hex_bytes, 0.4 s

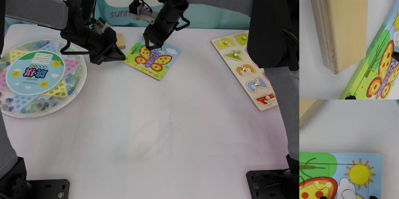R 24 512 524, -31 93 18, 51 0 86, 45. L -74 516 461, 66 73 17, 71 -68 17, 0. Camera 533, 3 86 51, 100 -3 0

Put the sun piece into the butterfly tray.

88B8197067D48717EE84A8037FE802800800800FFF
